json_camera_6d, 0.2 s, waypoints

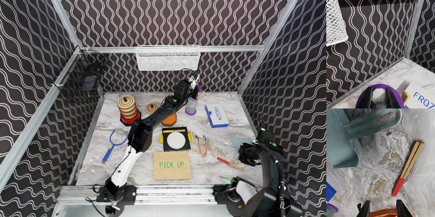R 419 260 797, -7 39 92, -32 87 -39, 32. L 204 -143 898, 62 -50 61, 78 49 -40, 18. Camera 879, -1 -62 -78
{"right": {"position": [0.419, 0.260, 0.797], "rotation": [0.946, 0.317, -0.063, -0.316, 0.866, -0.388], "gripper": 0.032}, "left": {"position": [0.204, -0.143, 0.898], "rotation": [0.097, -0.719, -0.688, 0.777, 0.487, -0.399], "gripper": 0.018}}

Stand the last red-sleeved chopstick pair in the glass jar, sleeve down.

{"right": {"position": [0.428, 0.288, 0.784], "rotation": [0.888, 0.433, -0.152, -0.444, 0.726, -0.525], "gripper": 0.034}, "left": {"position": [0.204, -0.144, 0.898], "rotation": [0.094, -0.713, -0.695, 0.778, 0.488, -0.396], "gripper": 0.014}}
